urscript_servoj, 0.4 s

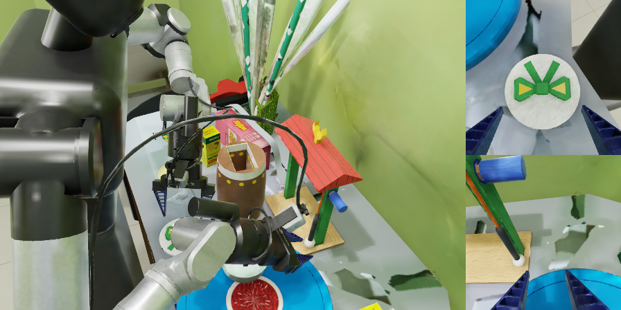R joints -3 -39 30 -127 5 50 -43, 418 -166 137, 84 18 -51, 17 -98 -7, 45. L joints -54 60 -84 -129 61 42 114, 156 27 81, -17 -55 -82, -96 29 1, 96. Camera 169 -611 851, 14 73 -67, 98 -19 0
servoj([-0.0516, -0.6742, 0.5206, -2.2100, 0.0934, 0.8807, -0.7546]) # right
rq_move(145) # right
servoj([-0.9365, 1.0399, -1.4650, -2.2435, 1.0691, 0.7346, 1.9860]) # left
rq_move(18) # left

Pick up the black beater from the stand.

servoj([0.0537, -0.3502, 0.5270, -2.0519, 0.4504, 0.6108, -0.8423]) # right
rq_move(144) # right
